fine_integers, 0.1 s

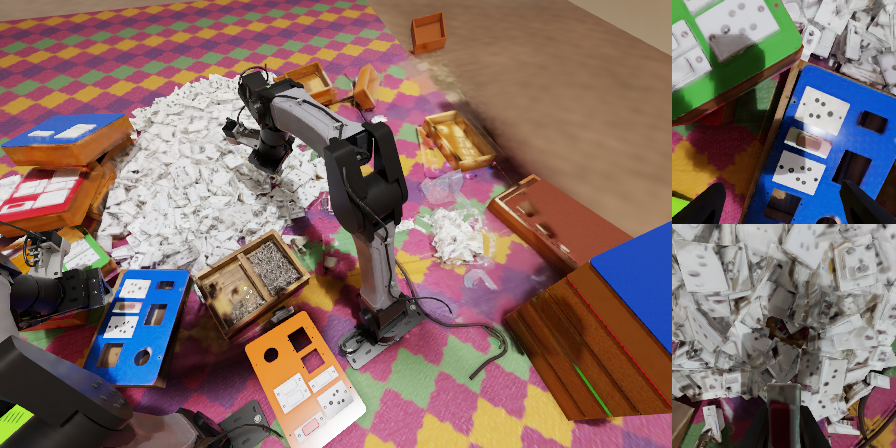R 439 -168 159, 37 6 -93, 53 -83 16, 23. L 336 278 144, 32 -8 -94, -23 -97 0, 82. Camera -108 3 707, 47 -32 -82, -55 -83 0
43905,-16823,15855,28996,8974,5813,2259,33577,27818,14442,30370,-3549,5110,8215

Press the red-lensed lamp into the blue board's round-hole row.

44354,-13211,16173,28920,9099,5497,696,30883,29806,17837,30848,-1212,5729,8226
